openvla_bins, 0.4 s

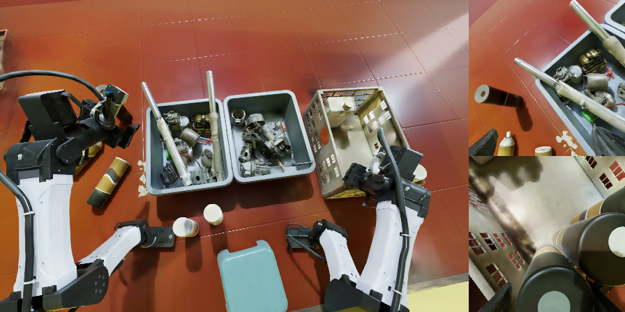R 408 73 660, 25 -1 97, 86 47 -22, 66. L -315 -108 564, 15 -46 88, 82 55 15, 87. Camera 818, 2 -37 -93

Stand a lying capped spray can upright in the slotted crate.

124 124 111 124 127 127 185 128 128 128 128 128 128 245
